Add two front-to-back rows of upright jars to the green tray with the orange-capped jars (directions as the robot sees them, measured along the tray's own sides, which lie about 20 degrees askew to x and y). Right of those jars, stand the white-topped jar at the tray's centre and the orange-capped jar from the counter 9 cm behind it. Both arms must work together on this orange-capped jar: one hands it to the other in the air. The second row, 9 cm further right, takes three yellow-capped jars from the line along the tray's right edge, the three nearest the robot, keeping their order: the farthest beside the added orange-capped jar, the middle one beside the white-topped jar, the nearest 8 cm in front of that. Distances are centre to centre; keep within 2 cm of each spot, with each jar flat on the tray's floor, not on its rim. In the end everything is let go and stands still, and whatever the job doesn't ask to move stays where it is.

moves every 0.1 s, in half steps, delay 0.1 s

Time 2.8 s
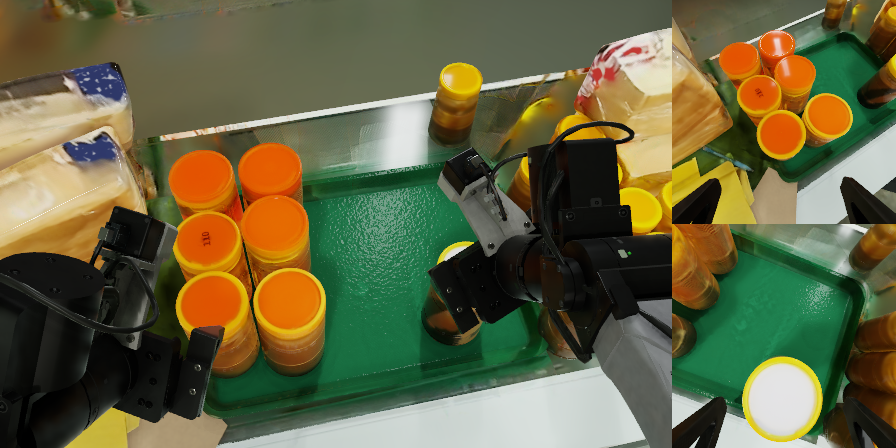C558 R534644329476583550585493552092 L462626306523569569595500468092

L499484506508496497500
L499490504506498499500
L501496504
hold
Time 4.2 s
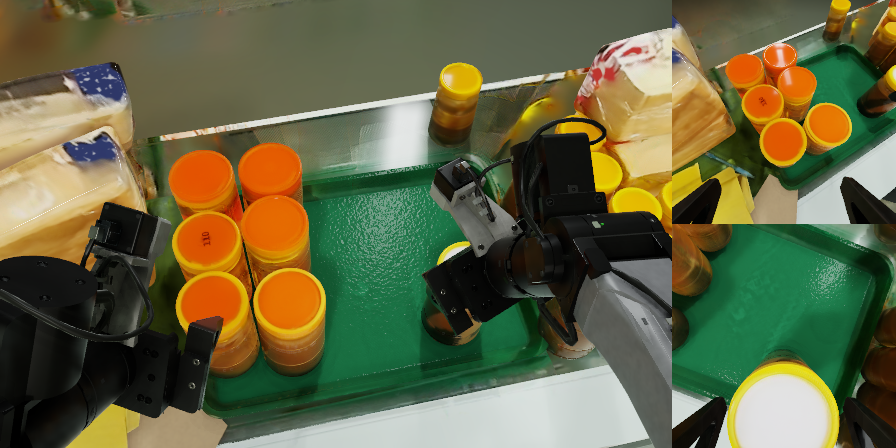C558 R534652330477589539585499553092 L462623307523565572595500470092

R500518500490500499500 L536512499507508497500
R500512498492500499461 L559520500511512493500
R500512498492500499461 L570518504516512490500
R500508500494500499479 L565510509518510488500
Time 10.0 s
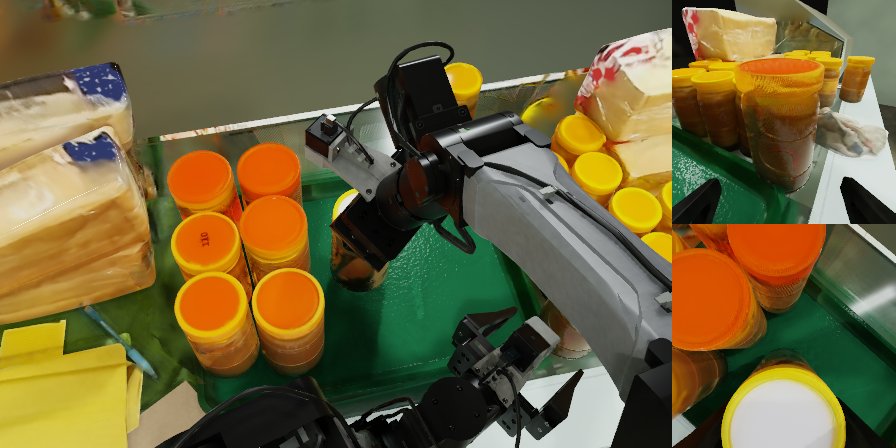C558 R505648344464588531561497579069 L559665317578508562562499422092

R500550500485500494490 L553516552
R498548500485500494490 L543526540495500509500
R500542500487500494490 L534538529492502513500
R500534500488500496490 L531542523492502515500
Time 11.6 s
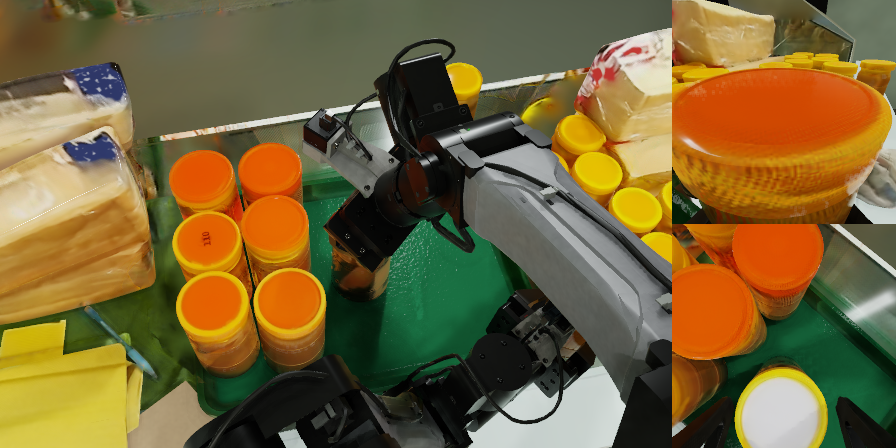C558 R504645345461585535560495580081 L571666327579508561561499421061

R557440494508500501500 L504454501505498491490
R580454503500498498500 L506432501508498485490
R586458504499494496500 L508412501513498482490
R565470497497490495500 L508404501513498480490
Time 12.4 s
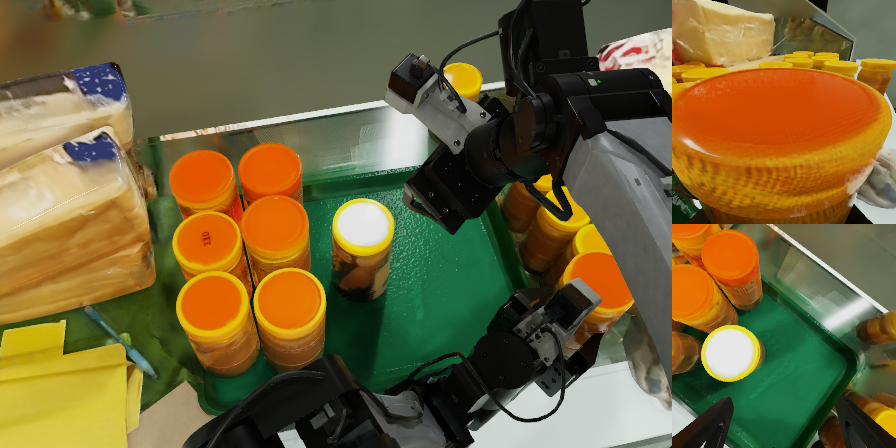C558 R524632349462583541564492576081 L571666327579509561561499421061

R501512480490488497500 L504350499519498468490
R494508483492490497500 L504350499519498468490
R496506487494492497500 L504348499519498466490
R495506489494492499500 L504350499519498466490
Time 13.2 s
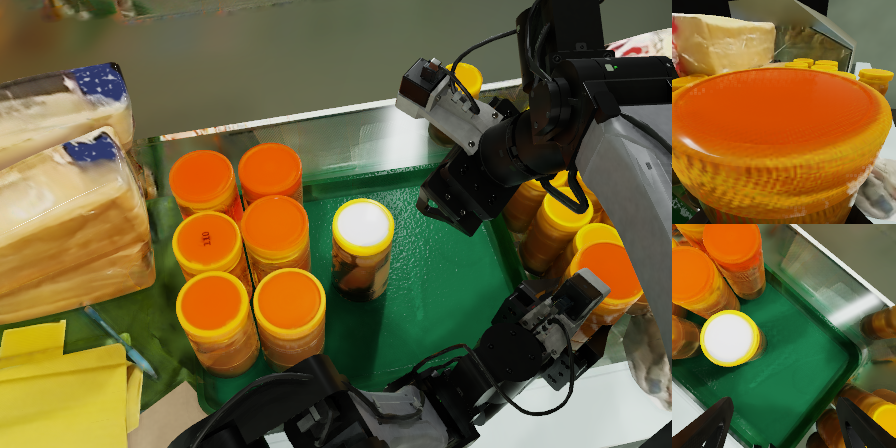C558 R526633347461585535560494580081 L571659328578507562562499421061

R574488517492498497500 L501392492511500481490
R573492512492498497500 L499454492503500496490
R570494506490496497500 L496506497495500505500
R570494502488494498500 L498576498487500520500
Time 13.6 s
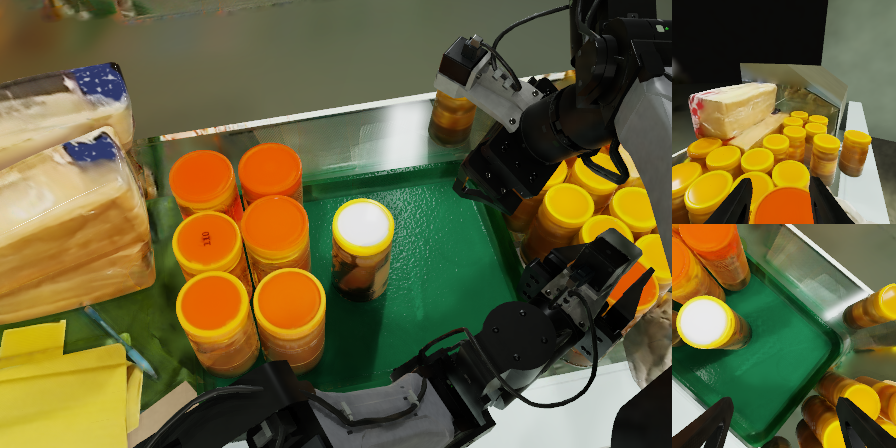C558 R537630352463586534561494579081 L571632327578488562562497422045

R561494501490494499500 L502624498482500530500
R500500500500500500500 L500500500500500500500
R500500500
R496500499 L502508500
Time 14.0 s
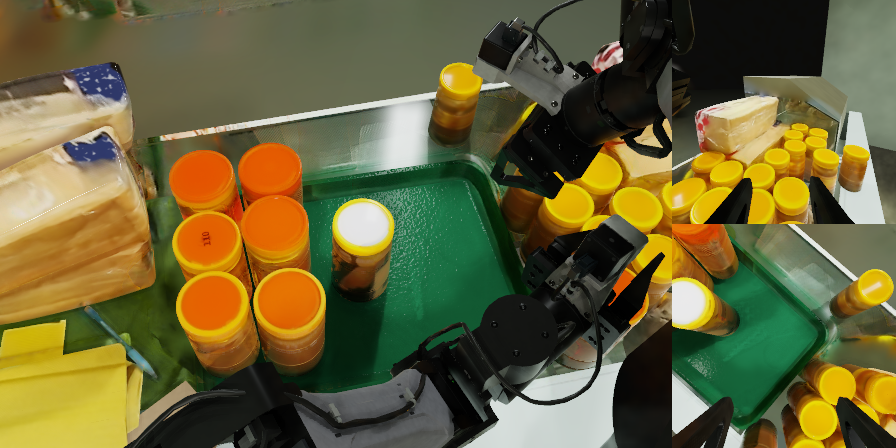C558 R544629354463587532559495581081 L571626327577483562563496422045

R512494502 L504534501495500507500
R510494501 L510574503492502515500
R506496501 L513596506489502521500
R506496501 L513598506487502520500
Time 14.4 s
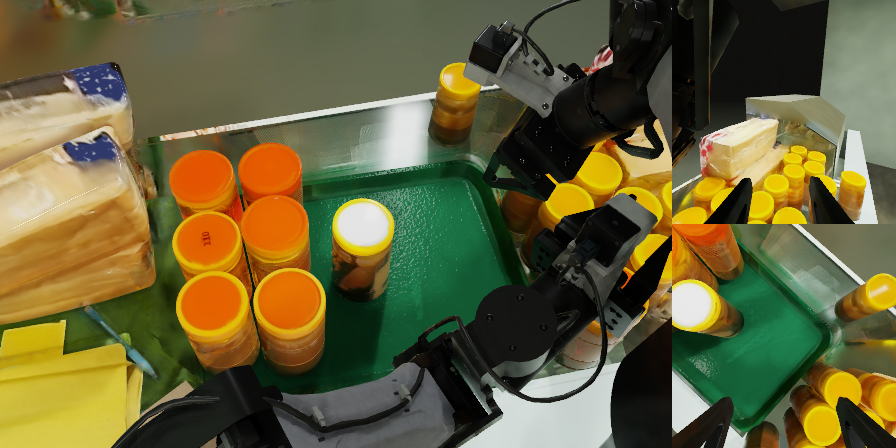C558 R543629354463587531558496581081 L569616326575475562562495422045

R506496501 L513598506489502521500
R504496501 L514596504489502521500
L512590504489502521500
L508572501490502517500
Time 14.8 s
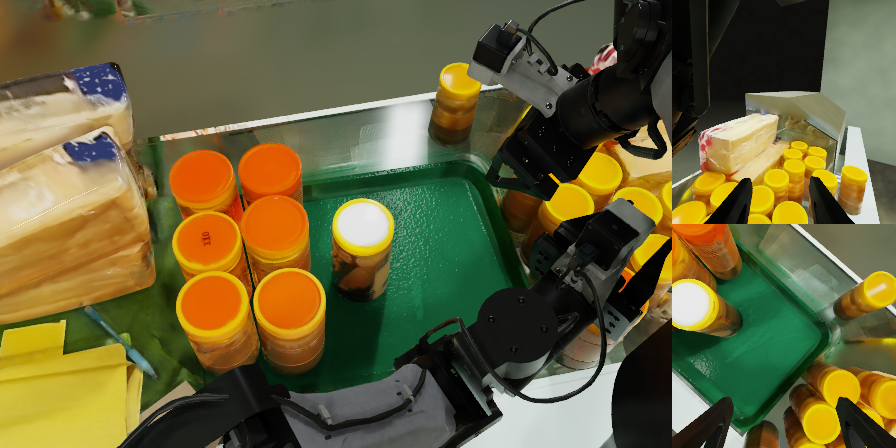C558 R544629354463587532559496581081 L570620327575478562563495422045

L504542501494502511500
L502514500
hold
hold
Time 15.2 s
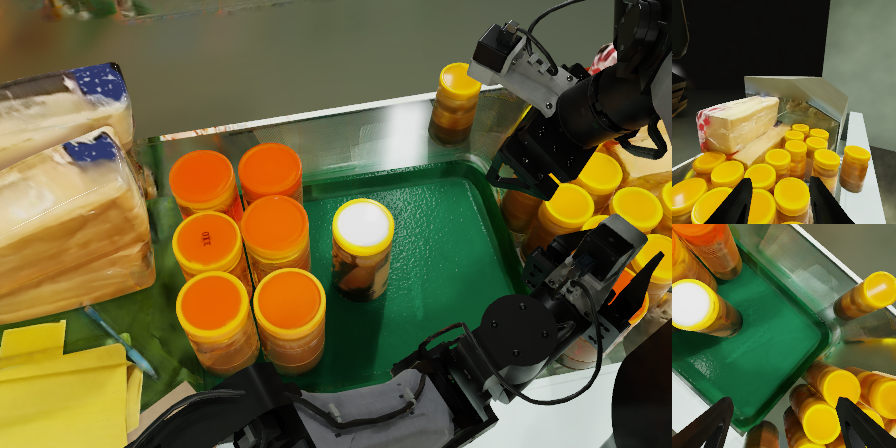C558 R544629354463587532559496581081 L571627327576485563563496422045

hold
hold
L488514484497500504540
L476530470495500507540
L464540454494500511529
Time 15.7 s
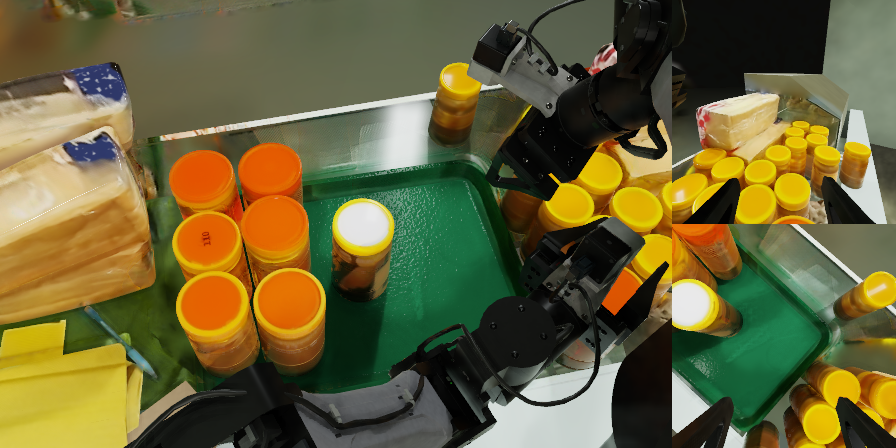C558 R544629354463587532559496581081 L570632327577489563563497422073

L460516444497500506509
L456482437502500498505
L461470446505498493500
L465474459505496491500
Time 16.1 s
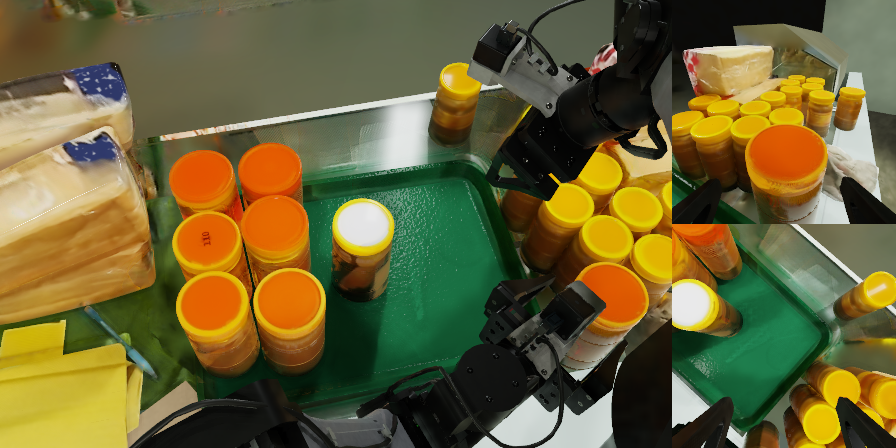C558 R544629354463587532559496581081 L563650317579506561561500421091

L470486469505494491500
L480496483505494491500
L491494493506492487500
L498494502506492487500
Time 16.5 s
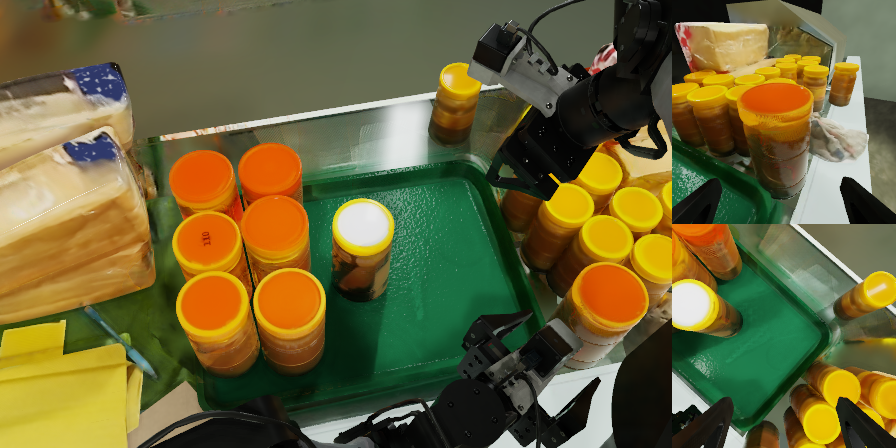C558 R544629354463587532559496580081 L559657312579512560560501420091

L500510502504494488500
L498512502503494490500
L500504502503494490500
L502494502504494488500
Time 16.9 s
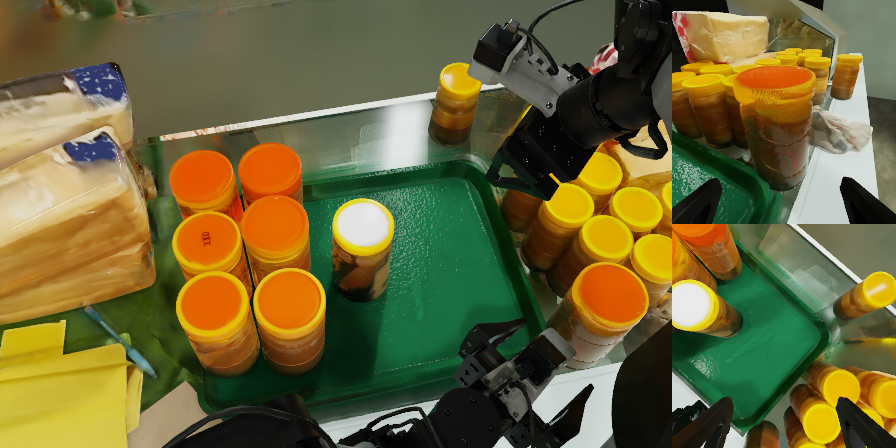C558 R544629354463587532559496580081 L559663312579513561561501421091

L501488504506494489500
L503486505506494489500
L505484505506494487500
L505484507504494486500
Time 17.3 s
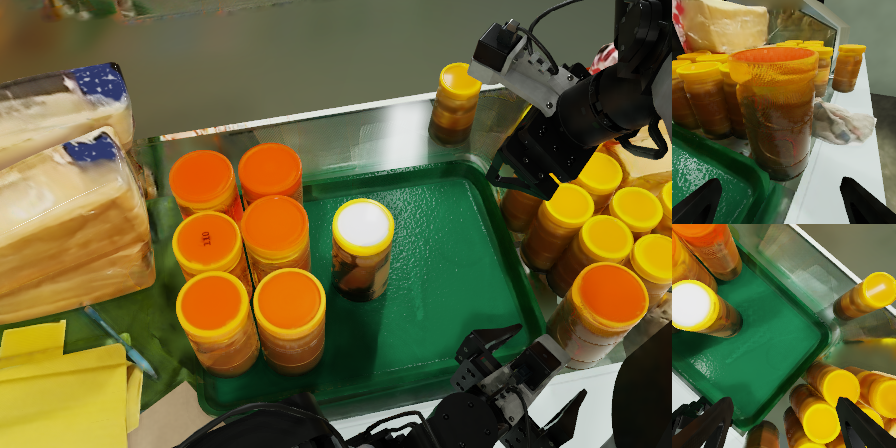C558 R544629354463587532559496580081 L558667312578515561561501421091

L507482507506494487500
L507472507506494487500
L507464507506494485500
L509458507506496483500
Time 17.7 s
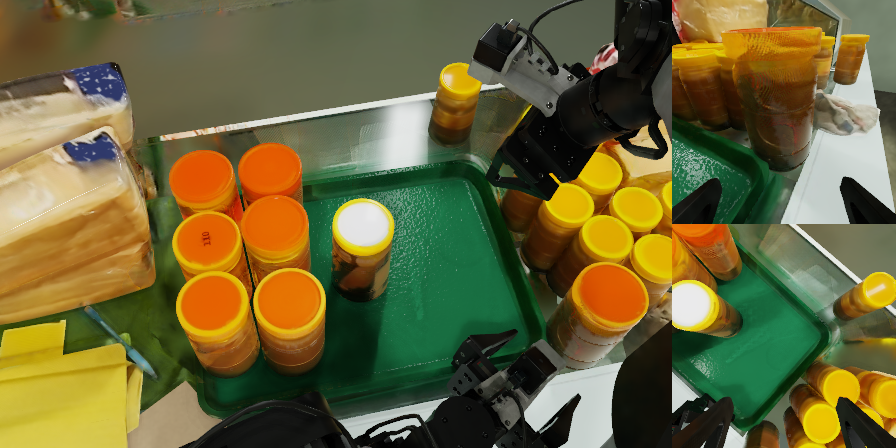C558 R544629354463587532559496580081 L558671311578516560561502421091

L509458507506494483500
L507458507506494485500
L507460507506494485500
L507464505506496487500
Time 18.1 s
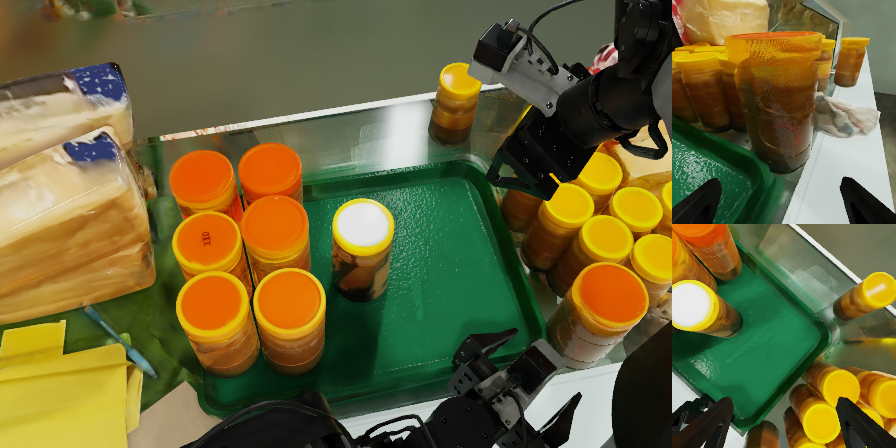C558 R544629354463587532559496580081 L558670312578515561562502421091

L507468505504498488500
L508478503503498492500
L504488503
hold
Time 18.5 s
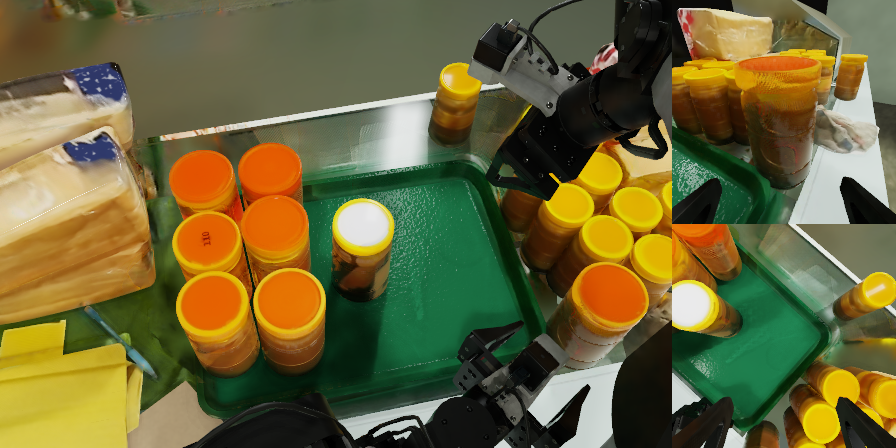C558 R544629354463587532559496580081 L559665312577509563563500422091

hold
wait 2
L512504514
L524508528
L544512547
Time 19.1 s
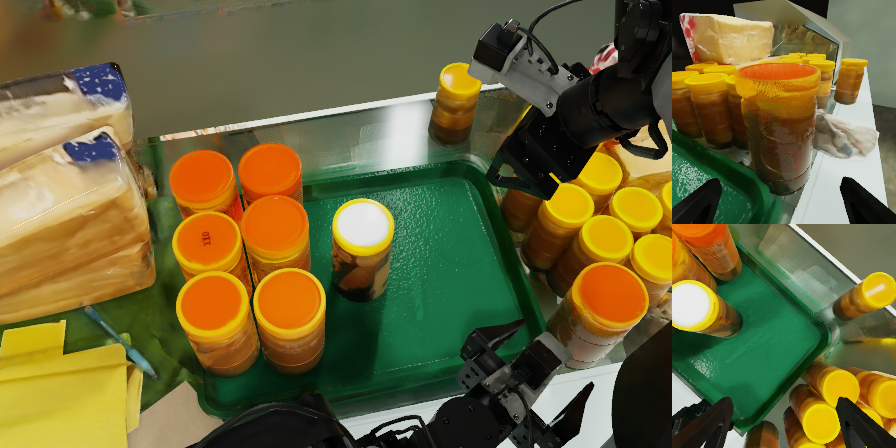C558 R544629354463587532559496580081 L561664313577507563563500422091

L550530558495502507500
L537540550494502511500
L528548546492502515500
L525550536492504515500
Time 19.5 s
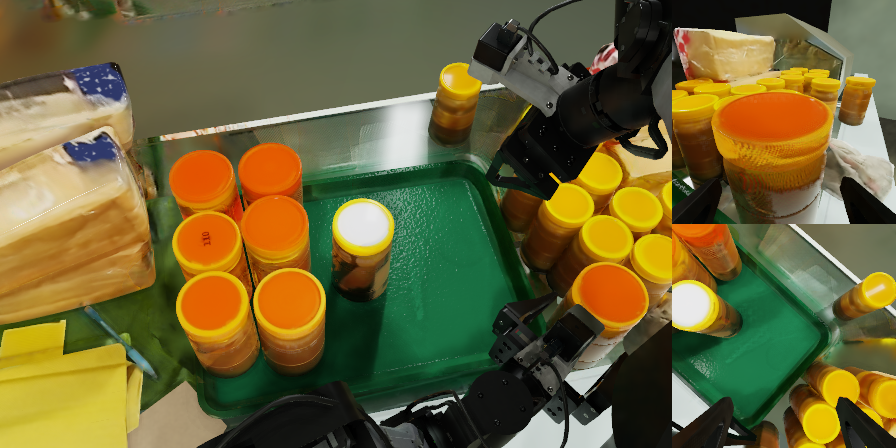C558 R544629354463587532559496580081 L569661320577501564564498423091

L521546523492506515500
L510542514492506513500
L499540506492506513460
L497538506494504513460
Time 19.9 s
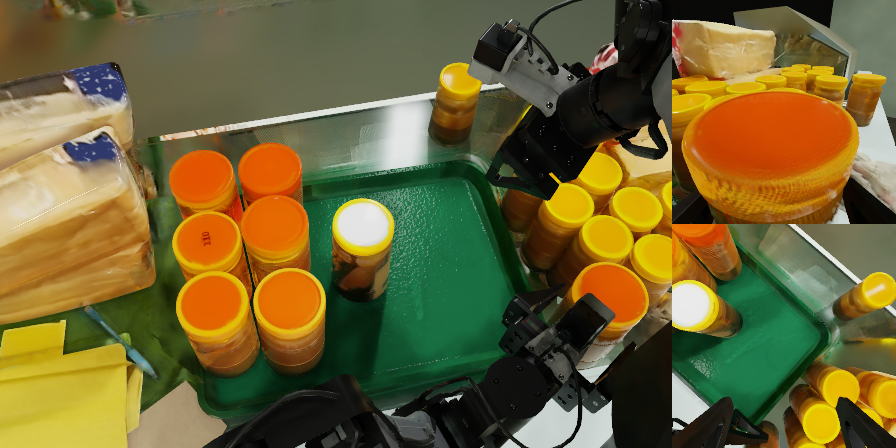C558 R544629354463587532559496580081 L572663323576503565565499424082

L497536508494504511472
L497536506494504511484
L497536506494506511484
L497534504494504511484
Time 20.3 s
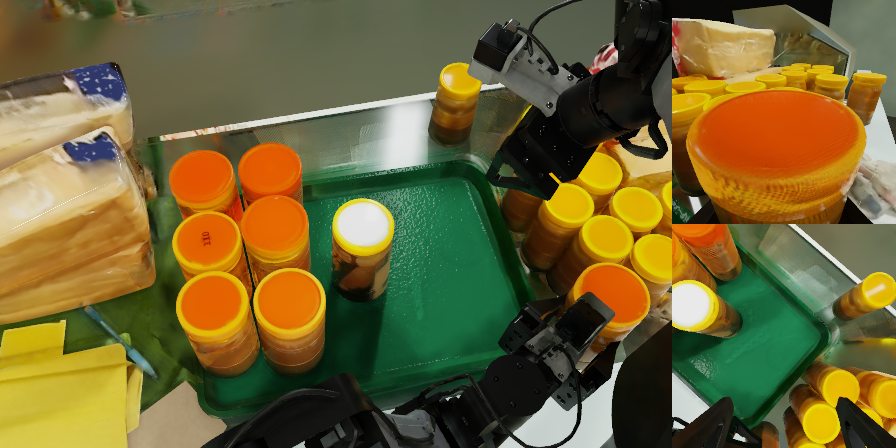C558 R544629354463587532559496580081 L573663323577503564564499423061

L496534501494502511490
L496534501494500511490
L498508500497500504490
L500480500503498496490
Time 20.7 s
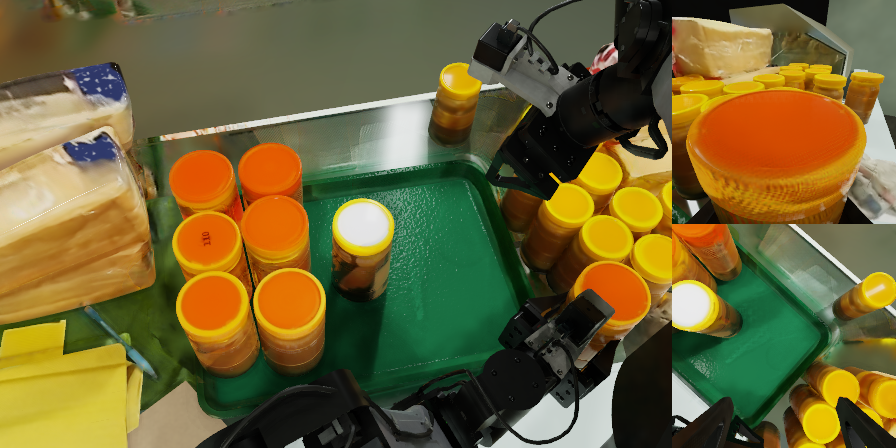C558 R544629354463587532559496580081 L573663324578504562563499422061

L502452498505498491490
L506430499508498485490
L507402497510498483490
L505372495511498479490
L505348493514498476490
L503350490514498476490
L503352492516498472490
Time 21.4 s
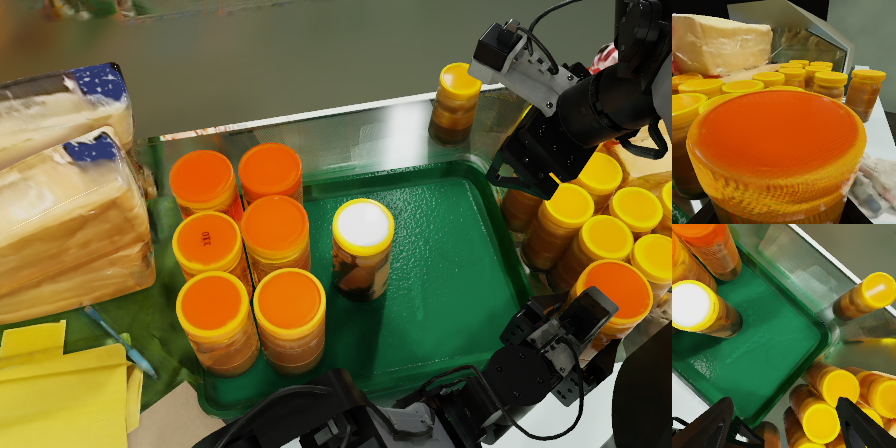C558 R544629354463587532559496580081 L573663324578507562563499422061

L503352492516498470490
L503352492519498468490
L503352492519498468490
L503352492519498468490
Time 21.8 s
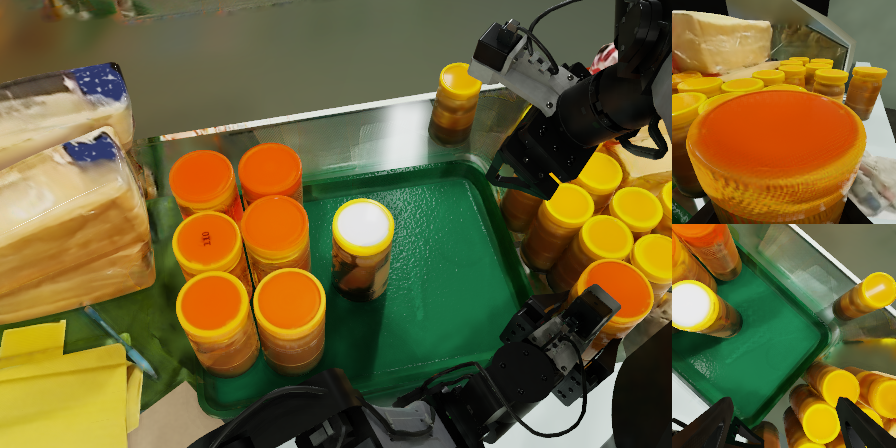C558 R544629354463587532559496580081 L573663324578509562563499422061

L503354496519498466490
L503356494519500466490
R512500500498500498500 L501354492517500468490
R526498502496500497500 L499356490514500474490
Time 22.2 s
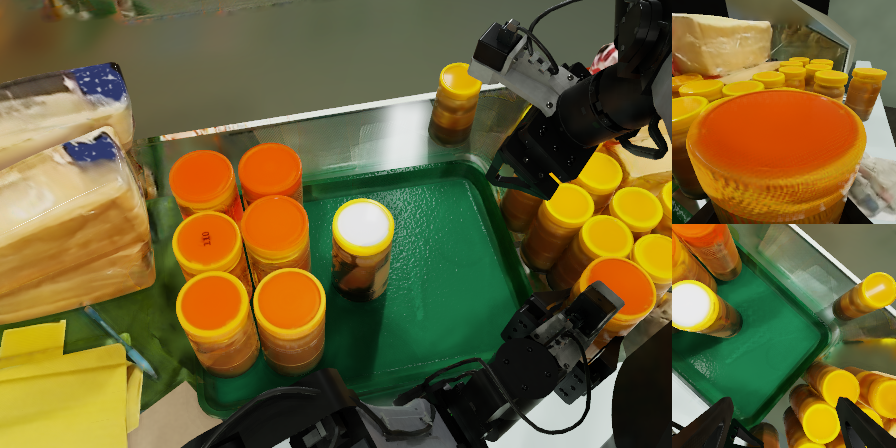C558 R544629354463587532559495580081 L573660324578509562563500422061

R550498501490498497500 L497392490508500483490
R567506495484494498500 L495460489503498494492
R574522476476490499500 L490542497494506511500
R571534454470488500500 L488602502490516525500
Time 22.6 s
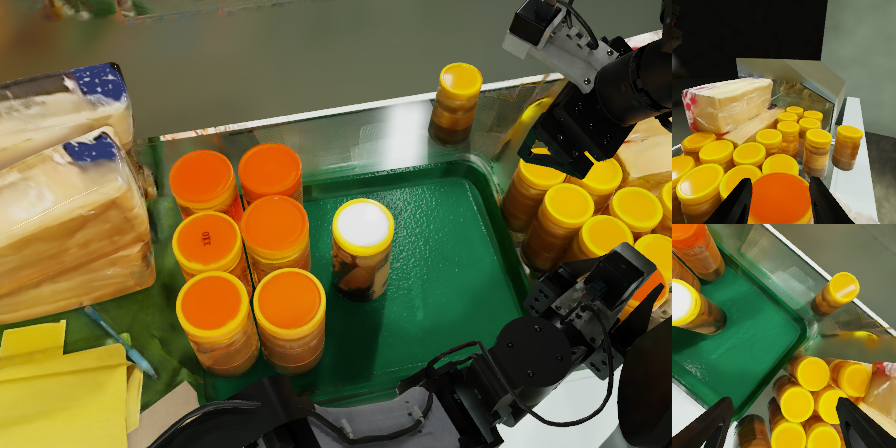C558 R554623357466586538562490578081 L573635323578493562562497422045

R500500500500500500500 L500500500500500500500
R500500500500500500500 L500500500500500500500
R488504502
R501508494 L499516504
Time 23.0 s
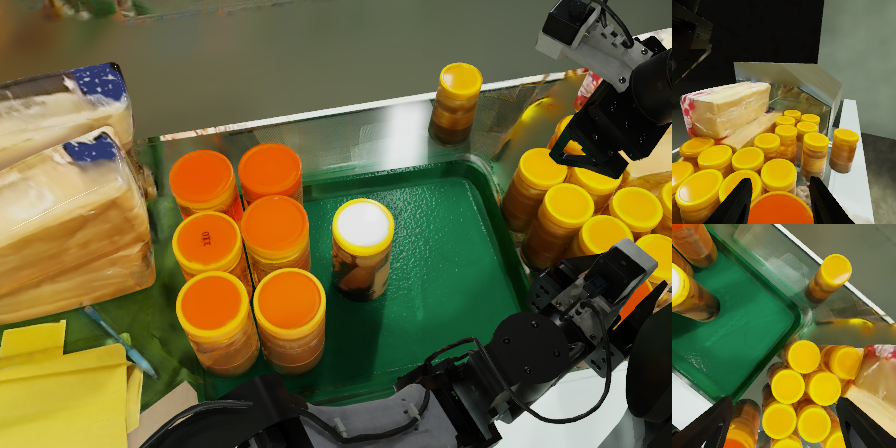C558 R559622356468587536562491578081 L573632322579491560560497420045

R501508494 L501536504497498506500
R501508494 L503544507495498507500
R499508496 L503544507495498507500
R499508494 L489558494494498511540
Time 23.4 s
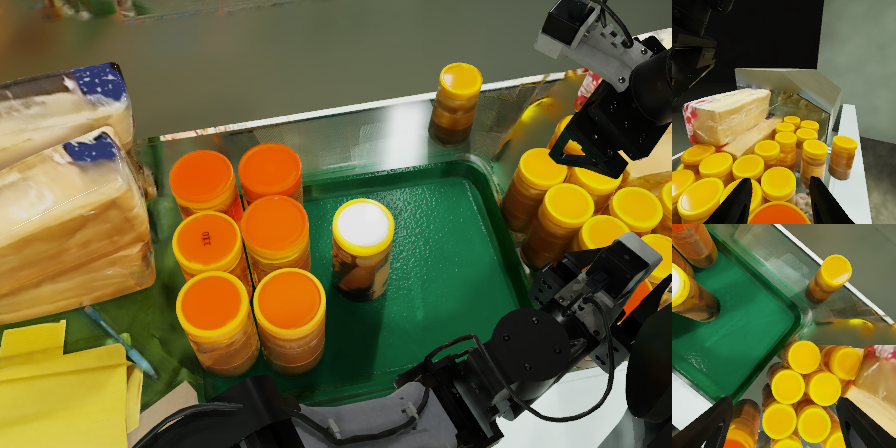C558 R559622356468587536562491578081 L573629322579490560560496420045

R499508496 L476570484494496515540
R499508496 L460592470491496519529
R499508496 L449600458489496521509
R499508496 L450584456492496517500
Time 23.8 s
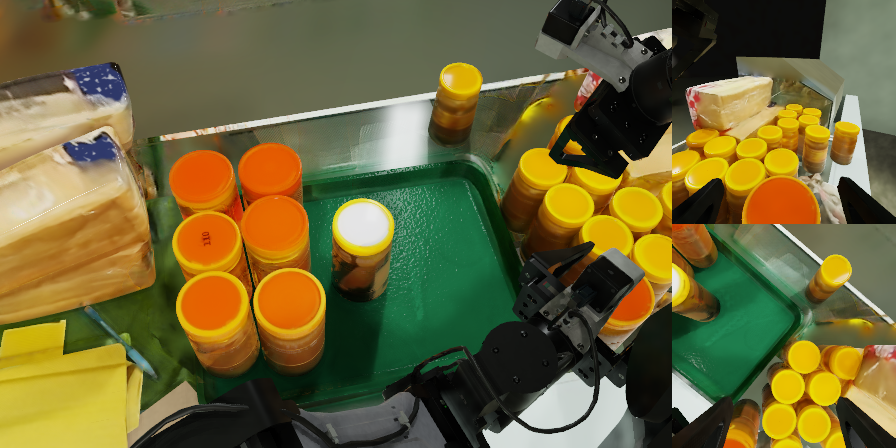C558 R559622356468587536562491578081 L569637320579496562562497421089

R499508496 L457580464494496515500
R499508496 L464586473494496513500
R499508496 L467592477494496513500
R500506498 L476602484494498513500
